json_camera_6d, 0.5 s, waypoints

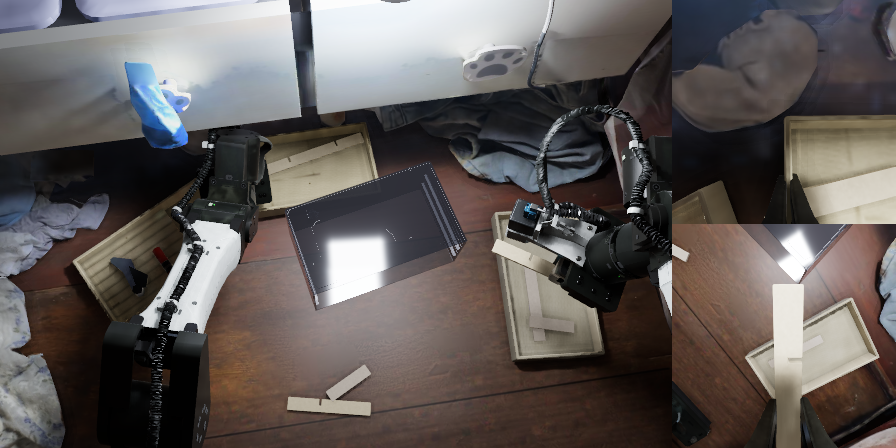R 275 58 785, -23 22 95, 44 -85 31, 17. L -160 -86 1010, -15 -37 92, 98 -15 10, 3. Camera 967, 0 -32 -95
{"right": {"position": [0.275, 0.058, 0.785], "rotation": [-0.869, -0.485, -0.097, 0.438, -0.845, 0.305], "gripper": 0.017}, "left": {"position": [-0.160, -0.086, 1.010], "rotation": [-0.107, -0.918, -0.382, 0.983, -0.154, 0.095], "gripper": 0.003}}

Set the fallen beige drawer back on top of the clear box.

{"right": {"position": [0.276, 0.057, 0.786], "rotation": [-0.866, -0.490, -0.098, 0.442, -0.844, 0.304], "gripper": 0.011}, "left": {"position": [-0.166, -0.101, 0.974], "rotation": [-0.120, -0.898, -0.423, 0.985, -0.162, 0.065], "gripper": 0.000}}
